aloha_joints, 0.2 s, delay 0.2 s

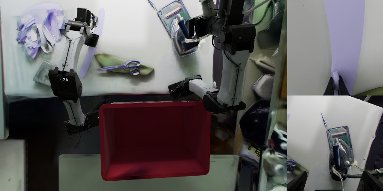R joints -12 76 97 -83 -6 -12, 276 -353 321, 48 1 -88, 1 -100 0, 95. L joints -26 136 109 -64 1 14, 407 108 16, -1 -1 -100, -65 -76 1, 9. Camera 149 -20 1017, -12 -4 -99, -34 -94 8
[-0.454, 2.376, 1.910, -1.113, 0.012, 0.249, 0.09, -0.217, 1.330, 1.695, -1.446, -0.109, -0.207, 1.00]

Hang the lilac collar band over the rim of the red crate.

[-0.463, 2.242, 2.047, -1.378, 0.025, 0.194, 0.00, -0.217, 1.330, 1.695, -1.446, -0.109, -0.207, 1.00]
